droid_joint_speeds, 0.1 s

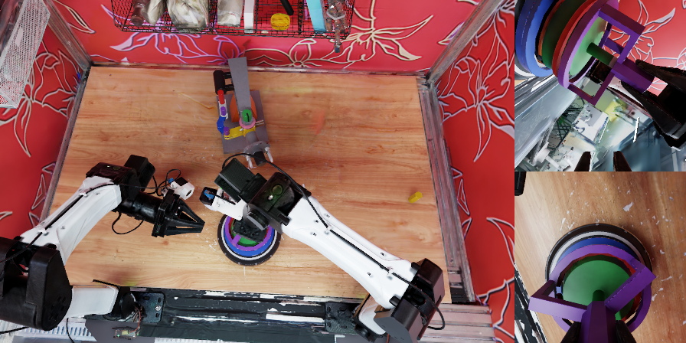R joints 55 97 91 -70 -6 -19, 197 -3 170, 7 24 -97, 96 -28 0, 26. L joints -10 88 52 -72 74 -12, 179 108 170, -24 -94 -26, 43 -34 84, 15. Camera 24 -38 890, 38 2 -93, 5 -100 -1

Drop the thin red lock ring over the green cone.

[0.00, 0.00, -0.12, 0.13, 0.00, 0.00, 1.00, 0.00, 0.00, 0.00, 0.00, 0.00, 0.00, 0.85]
